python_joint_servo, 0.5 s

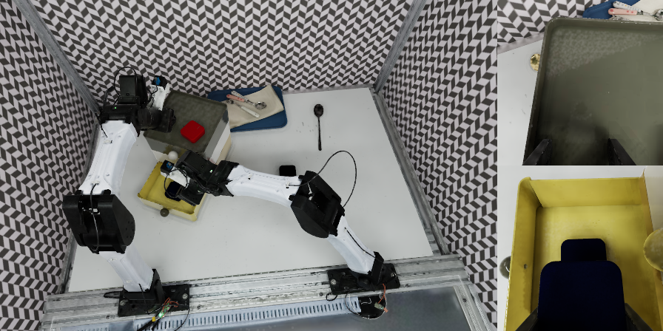R joints 58 130 108 -28 -3 -6, 305 205 88, 28 56 -78, 90 -43 1, 57. L joints -6 105 102 -48 9 12, 484 239 221, 59 -21 -78, -35 -94 -1, 43. Camera -116 29 942, 49 -3 -87, -9 -100 -2
right.servo_j([1.006, 2.273, 1.886, -0.494, -0.060, -0.097])
right.gripper.move(0.057)
left.servo_j([-0.097, 1.826, 1.774, -0.844, 0.156, 0.218])
left.gripper.move(0.043)

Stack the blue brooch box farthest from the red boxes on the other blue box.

right.servo_j([0.997, 2.335, 1.939, -0.462, -0.086, -0.112])
right.gripper.move(0.016)
left.servo_j([-0.097, 1.863, 1.759, -0.883, 0.149, 0.223])
left.gripper.move(0.044)
